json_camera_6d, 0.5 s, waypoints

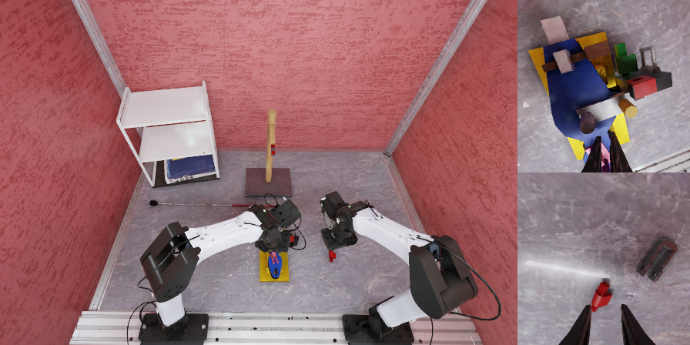R 264 251 885, 4 55 83, 97 -23 10, 29. L 60 247 840, 21 51 84, 96 8 -28, 9. Camera 901, 1 -63 -77
{"right": {"position": [0.264, 0.251, 0.885], "rotation": [-0.247, -0.800, 0.546, 0.968, -0.229, 0.103], "gripper": 0.029}, "left": {"position": [0.060, 0.247, 0.840], "rotation": [0.209, -0.859, 0.468, 0.956, 0.078, -0.283], "gripper": 0.009}}

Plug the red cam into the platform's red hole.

{"right": {"position": [0.267, 0.248, 0.887], "rotation": [0.147, -0.762, 0.631, 0.989, 0.121, -0.085], "gripper": 0.031}, "left": {"position": [0.060, 0.247, 0.840], "rotation": [0.208, -0.858, 0.470, 0.956, 0.077, -0.284], "gripper": 0.008}}
